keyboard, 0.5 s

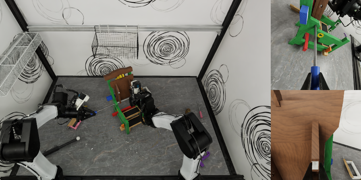R -16 705 580, -47 17 87, 88 1 48, 8. L -232 763 458, 88 42 21, 42 -50 -75, 14. Camera 897, 1 77 64, 100 -1 0

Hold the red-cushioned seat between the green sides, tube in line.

R> x8 L> d8 w5 x14
